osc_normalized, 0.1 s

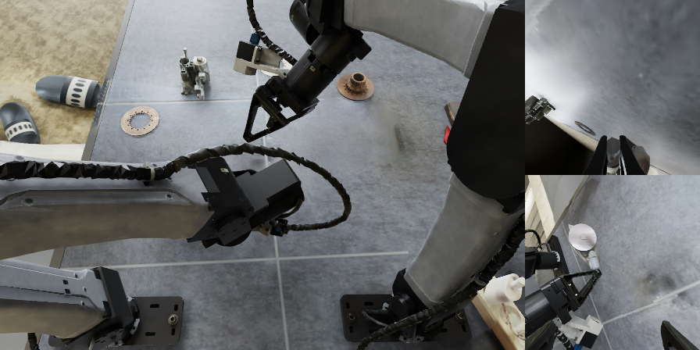R 277 -2 153, -27 61 -75, 70 -41 -58, 93. L 194 83 53, 55 22 -81, -82 35 -46, 13. Camera -43 9 554, 50 -2 -87, -1 -100 1

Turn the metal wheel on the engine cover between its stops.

[-0.003, 0.073, -0.036, 0.037, 0.023, 0.070, -1.00, -0.025, -0.017, -0.003, 0.020, 0.000, -0.086, 1.00]
